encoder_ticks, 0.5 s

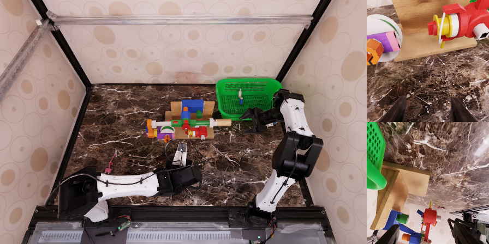R joints -9 111 96 -81 -41 64, 367 -291 157, 10 65 -75, -98 -8 -20, 62. L joints -74 93 54 -19 -49 -45, 228 -3 118, 83 -11 -55, -19 -98 -8, 52. Camera -89 -15 912, 53 0 -85, 0 -100 0
1941,3311,3144,1132,1582,2772,62,1210,3103,2659,1831,1486,1537,52

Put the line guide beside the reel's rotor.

1975,3296,3193,1204,1651,2726,63,1274,2935,2567,1626,1666,1516,52
